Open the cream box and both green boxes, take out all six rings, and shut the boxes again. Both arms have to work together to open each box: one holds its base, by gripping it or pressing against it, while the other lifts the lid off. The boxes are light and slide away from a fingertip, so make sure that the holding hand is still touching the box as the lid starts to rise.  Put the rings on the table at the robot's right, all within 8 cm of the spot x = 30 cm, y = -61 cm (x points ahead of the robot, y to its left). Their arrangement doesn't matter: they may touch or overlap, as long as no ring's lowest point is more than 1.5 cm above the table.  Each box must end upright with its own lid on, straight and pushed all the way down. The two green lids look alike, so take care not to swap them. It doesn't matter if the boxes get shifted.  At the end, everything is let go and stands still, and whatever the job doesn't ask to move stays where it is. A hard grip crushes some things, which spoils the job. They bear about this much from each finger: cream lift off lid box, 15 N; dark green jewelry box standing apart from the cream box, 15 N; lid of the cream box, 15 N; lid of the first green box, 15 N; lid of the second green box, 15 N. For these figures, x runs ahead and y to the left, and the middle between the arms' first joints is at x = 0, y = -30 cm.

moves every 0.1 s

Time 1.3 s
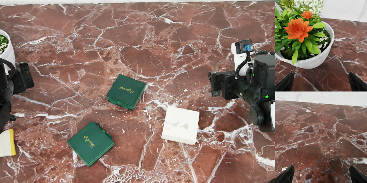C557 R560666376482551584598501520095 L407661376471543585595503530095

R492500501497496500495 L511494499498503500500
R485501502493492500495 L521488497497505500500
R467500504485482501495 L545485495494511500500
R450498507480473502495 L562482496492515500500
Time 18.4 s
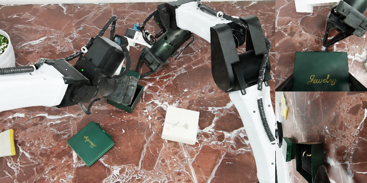C557 R496673377434567466538569561000 L484659362527576559591499459084

R497422490519525470500 L428489458
R494445487522529466500 L426507460497503503500
R495488482520534462500 L435528479496504503500
R498519485520538460500 L445540494496506503500
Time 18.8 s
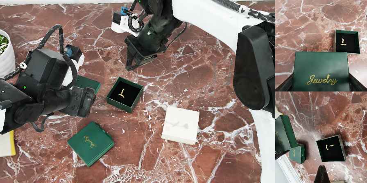C557 R491655366455589490567541562000 L458659353524577560593499464084

R503534491519537463516 L466533505497507502500
R506531498522535468516 L484519508500509500500
R507513510522529478510 L501506507502510499500
R507502515520523485500 L507502503503509498500
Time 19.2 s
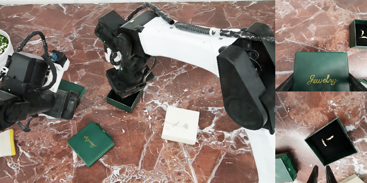C557 R490667357486599507588509547016 L450665356524578558593500462084

R507494518516517492500 L506503500501506499500
R508493517513512495500 L504504499500505499500
R506493515510508498500 L503506498500504500500
R504493512509506499500 L502506498500504500500
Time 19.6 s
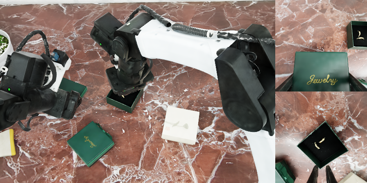C557 R491667360492599514592502540016 L451665356526577558592500460084

R503493510508505499500 L501505498
R503493510507504499500 L501503498
R502493508506503499500
R501493505505502500500
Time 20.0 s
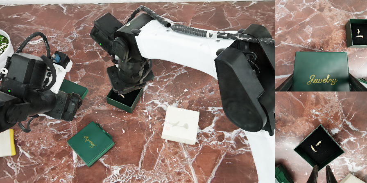C557 R492667362494598518593499536016 L452666356527577557591500458084

R500493503503501501500
R499494501
R498495501
R498497500
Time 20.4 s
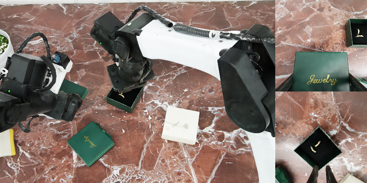C557 R492666362494598521593499536016 L452666355527577557591500458084

hold
hold
R497501501500507500500
R496502503499515500500
R493505508499530500500
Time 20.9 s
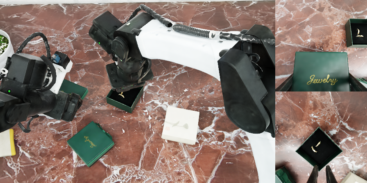C557 R491664363493597522596500528016 L452666355527577557591500458084

R491511511497542499500
R493522511495549498500
R498530507493552496500
R505528502492544495500
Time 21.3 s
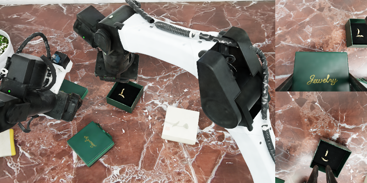C557 R485665368499597523599505486016 L452666355527577557591500458084

R507522500494535494500
R510521497495522494500
R510523496496513494500
R510533495496507494500
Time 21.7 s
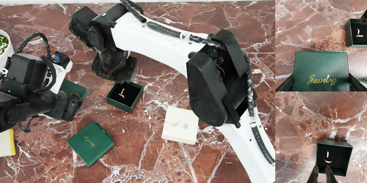C557 R485666369503598522593505464016 L452666355527577557591500458084

R509542495496503494500
R508544496496502494500
R506539498497501495500
R504530500498501495500
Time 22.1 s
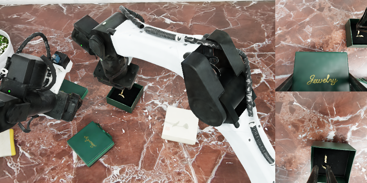C557 R486672368505598520592503462016 L452666355527577557591500458084

R505526499497500495500
R506524498497500495500
R506523497497500495500
R506522497497500495500
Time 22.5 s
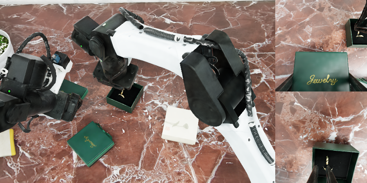C557 R485673369505598521592504462016 L452666355527577557591500458084

R507522497496500494500
R507520496497500495500
R506514497498500496500
R504506498
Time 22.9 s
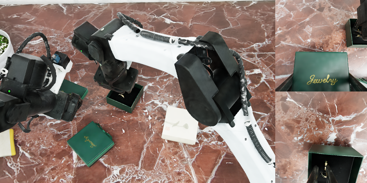C557 R486677368507598519592501462016 L452666355527577557591500458084

R504506498
R504506498
R504506498
R504505498
R504505498
R504505498
R503505498
R503505497
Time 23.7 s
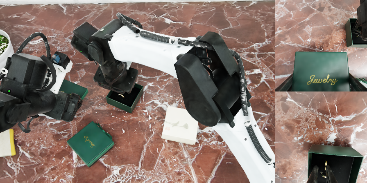C557 R486677368508598520593500462016 L452666355527577557591500458084

R503505497
R503505497
R503505497
R502505497
R502505497
R502505497497500499495
R502505497497500499495
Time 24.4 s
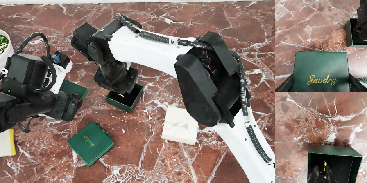C557 R486677368509598520593500462013 L452666355527577557591500458084

R502504497498500499495
R500505498498500500495
R500505498498500500495
R498505498498500501495
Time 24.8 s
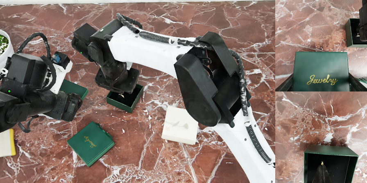C557 R487677368511597520593498462002 L452666355527577557591500458084

R497505499
R497505499
R497505499
R497505499
R497504499
R497503499
R497503499
R497503499
R497503499
R497503499
R497498499
R497493499
R497480499
R497468499
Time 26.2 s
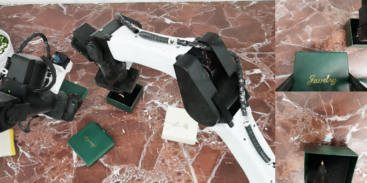C557 R487677367512598519593496462000 L452666355527577557591500458084

R497464499
R497460500500500503500
R496463502502500504500
R496469502502500505500
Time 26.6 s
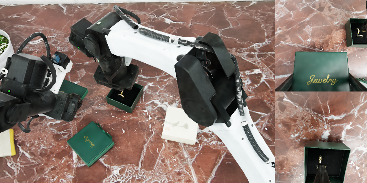C557 R488673367513598516593493463000 L452666355527577557591500458084

R495474503502500505500
R494474504503500505500
R494474504503500505500
R493474505504501506500
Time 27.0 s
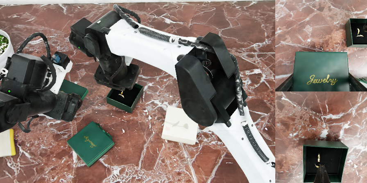C557 R488672366514598515593493463000 L452666355527577557591500458084

R494477505503500506500
R496481503503500504500
R497482503503500504500
R497483503503500503500
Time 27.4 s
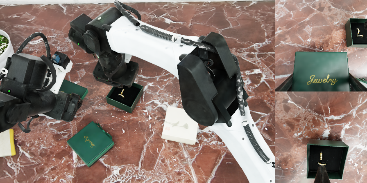C557 R487670367511598516593496462000 L451666355527577557591500458084

R498487502502500503500
R498493501
hold
R501504500
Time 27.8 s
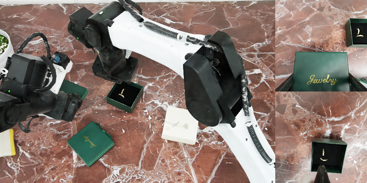C557 R486666368508598518593499462000 L451666355527577557591500458084

R501504500
R501504500
R500504499
R500504499
R500504499
R500504499
R500504499
R500504499
R501508500500501499524
R502512500500501499524
R503515500500501499516
R503516501
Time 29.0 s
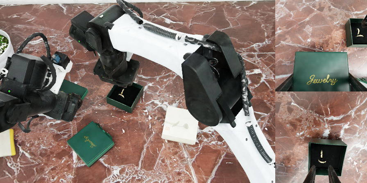C557 R487669367510598517593497462024 L451666355527577557591500458084

R501513503
R500512504
R499517504
R500524504
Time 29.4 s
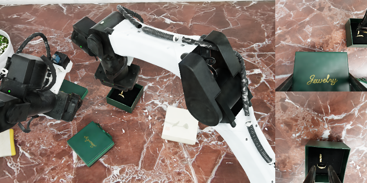C557 R488673367510598517592497462024 L451666355527577557591500458084

R499523504
R499520504
R498513505
R499511503
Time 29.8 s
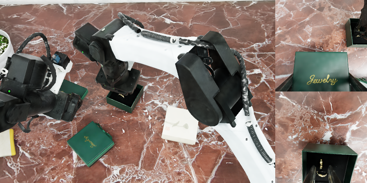C557 R487677367509598518592498462024 L451666355527577557591500458084

R500508503
R501508502
R502508501
R502508501
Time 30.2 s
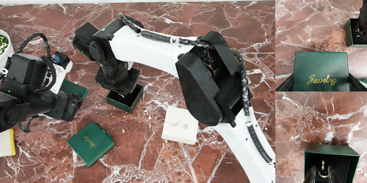C557 R487677367508598518592499462024 L451666355527577557591500458084

R503508501
R502507500
R502506500
R501504500
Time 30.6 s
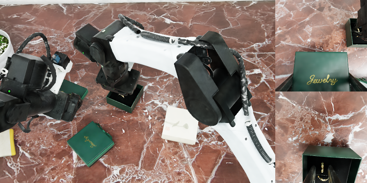C557 R487678368509598518592499462024 L451666355527577557591500458084

R501503500
R501502500
R501502500
R501502500
R501502500
R501502500
R501502500
R501502500
R501502500
R501502500
R501502500500501499495
R501502500500501499495
R501502500500501499495
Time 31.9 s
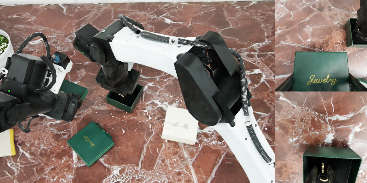C557 R487678368509598519592499461019 L451666355527577557591499458084

R501502499499500499495
R501502499499500499495
R501502498499500499495
R501502498499500499495
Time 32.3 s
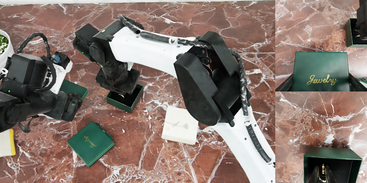C557 R487678368509598519592499460013 L451666355527577557591499458084

R501502498499500499495
R502502497498500499495
R502502496498500499495
R502502497498500499495
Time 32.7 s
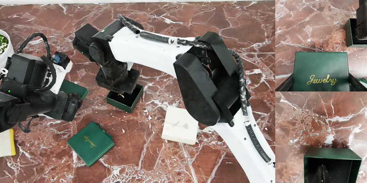C557 R487678368509598519592499460003 L451666355527577557591499458084

R501502497
R501502497
R501502497
R501502497498499500508
R501501497
R501500497
R501500497
R501500497
R501500497
R501500497
R501495497
R501490497
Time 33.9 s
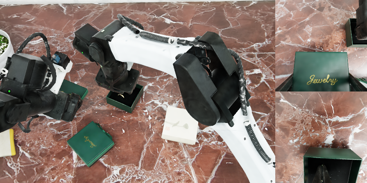C557 R487678368510598519592499460003 L451666355527577557591499458084

R501477497
R501465498
R499461500
R495458505503500504500
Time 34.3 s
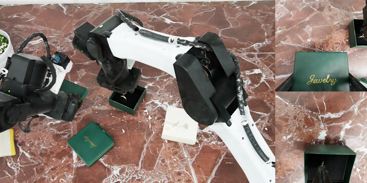C557 R489676366514598513592492461003 L451666355527577557591499458084

R493464507505500505500
R492470507506500505500
R492474508506500506500
R491475509507500506500
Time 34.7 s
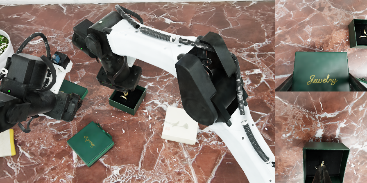C557 R490674365516598512591490461003 L451666355527577557591499458084

R490475510507500507500
R490475510507500507500
R490475510507500507500
R490476510507500506500
R491478508506500506500
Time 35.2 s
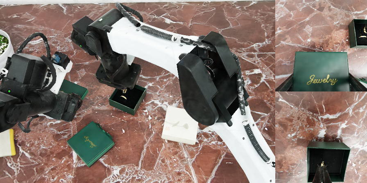C557 R489671366513598514592494461003 L451666355527577557591499458084

R494483506505500504500
R498492503502500502500
hold
R501504500
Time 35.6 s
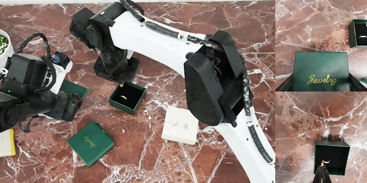C557 R487666368509598518592499460003 L451666355527577557591499458084

R501504500
R501504500
R501504500
R501505499
R501505499
R501505499
R502505499
R502506499
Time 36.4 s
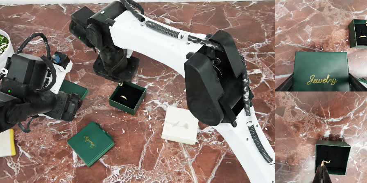C557 R487666368508598518592500460003 L451666355527577557591499458084

R502506499
R513493498500501500500
R523479497501502501500
R548479496503505505500
R564474498507507511500
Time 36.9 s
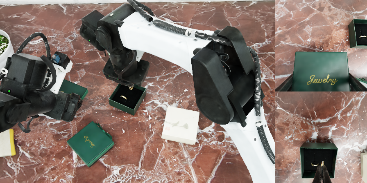C557 R498667365513598515590495458003 L451666355527577557591499458084

R573479500510508515500
R568487506513508519500
R562498507514507519500
R560504505513505519500
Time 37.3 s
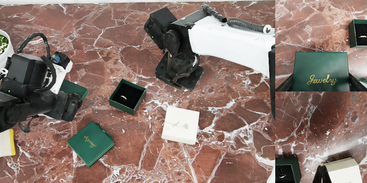C557 R528666362505598519584506446003 L451666355527577557591499458084

R559502507514505519500
R560499508515504518500
R560499509516503518500
R561500507516502517500
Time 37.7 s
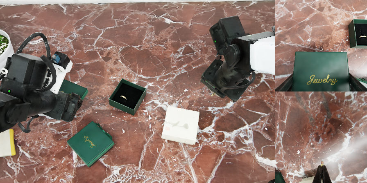C557 R554670360496596526574521436003 L451666355527577557591499458084

R562504506515501516500
R561506506515500515500
R548510507515498513500
R535514508515496512500
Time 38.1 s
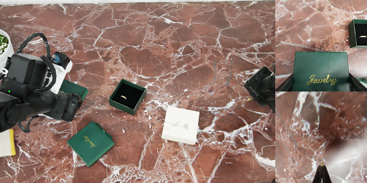C557 R578675359488593534563533429003 L451666355527577557591499458084

R513515509513494509500
R498516509511493507500
R491507510510493505500
R491502508508495504500
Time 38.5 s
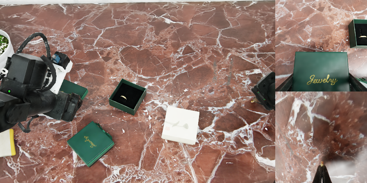C557 R581679361483590540563541434003 L451666355527577557591499458084

R492502503504497503521
R492502500503497503521
R493501499503498503513
R493500500503498503500
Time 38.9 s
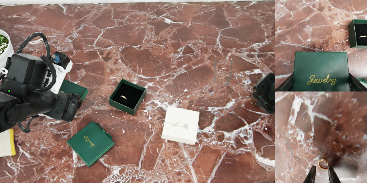C557 R581681361482590540563542435023 L451666355527577557591499458084

R494499501503498502500
R496496503503498501500
R496486502502496500500
R495475502502493498500
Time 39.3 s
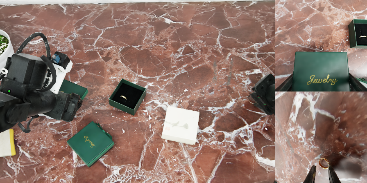C557 R579680360479589541564544437024 L451666355527577557591499458084

R474468501502480494500
R454464502504468490500
R434472499503459487500
R429484494502456485500
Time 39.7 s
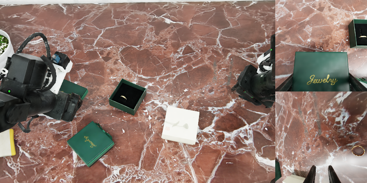C557 R562671361472588537584542465024 L451666355527577557591499458084

R430491493501456483500
R433492495503457482500
R434493498503457481500
R434495497503457481500
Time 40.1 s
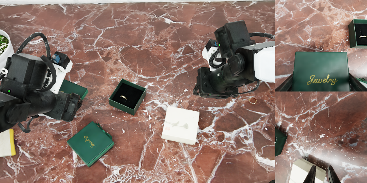C557 R536669359468591526595530513024 L451666355527577557591499458084

R435496497503457480500
R435496497504457480500
R437497497504457480500
R438497497504456480500
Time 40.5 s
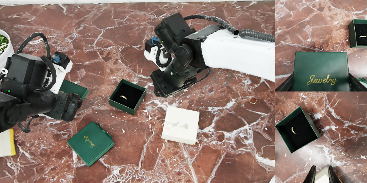C557 R510667359472595516580514558024 L451666355527577557591499458084

R447498496503461481500
R456499495503465482500
R475500495501474485500
R488501496500482487500
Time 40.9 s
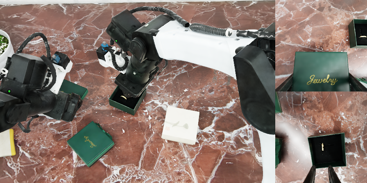C557 R491666359477597511555504583024 L451666355527577557591499458084

R501502497500490490500
R506502498500495492500
R508502498499498494500
R506501499500500495500
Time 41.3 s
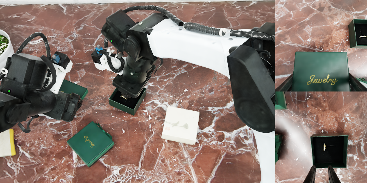C557 R491666358480598509550502587024 L451666355527577557591499458084

R505501500500500495500
R504501500500501496500
R503501500500500496500
hold
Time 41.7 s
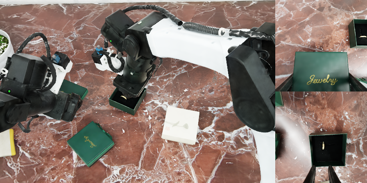C557 R492667358483598510550500587024 L451666355527577557591499458084

hold
hold
hold
hold
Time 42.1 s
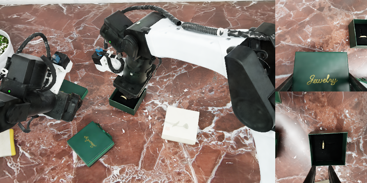C557 R493667358485598509550499587024 L451666355527577557591499458084

hold
R493504505
R488509509500501501500
R485512511
R486513509
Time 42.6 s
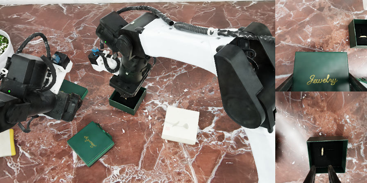C557 R490670360485599509549500587024 L451666355527577557591499458084

R490511506
R494509504
R497515502
R497522502
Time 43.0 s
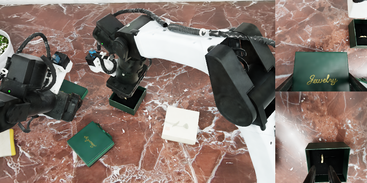C557 R488672362485598509549499587024 L451666355527577557591499458084

R499526500
R501525499
R501516499
R500509500
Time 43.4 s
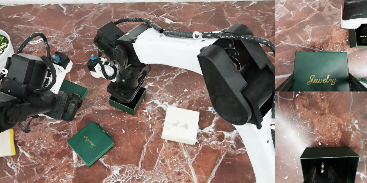C557 R488678362485598509549500587024 L451666355527577557591499458084

R500506500
R501506498
R502506497
R502506497
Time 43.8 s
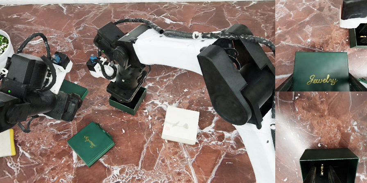C557 R488678362484598510549499587024 L451666355527577557591499458084

R502505498
R502503498
R502503498
R501503498
